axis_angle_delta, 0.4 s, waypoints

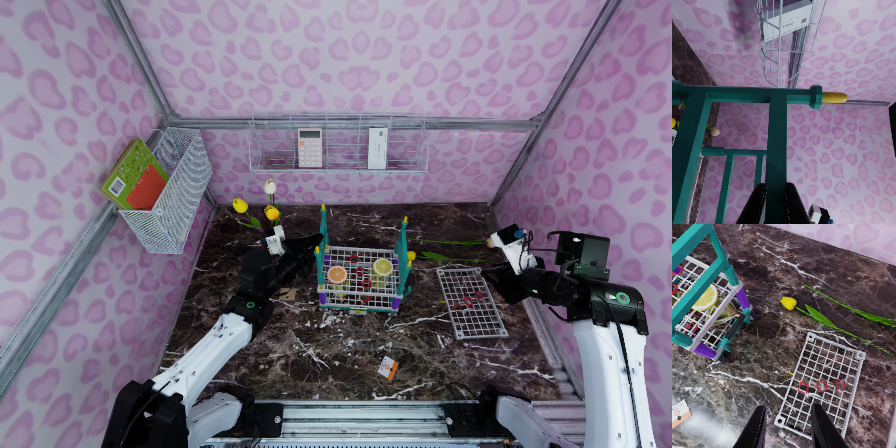R 253 -288 303, 64 30 -71, 42 -91 0, 28. L 348 109 301, 74 -67 -1, 1 0 100, 12. Camera -81 59 886, 63 1 -77, 0 -100 -1

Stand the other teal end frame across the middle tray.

right gripper: 2.8
left position: 0.1 0.1 -1.3; rotation: 0.40 -0.85 0.35 0.6; gripper: 0.0
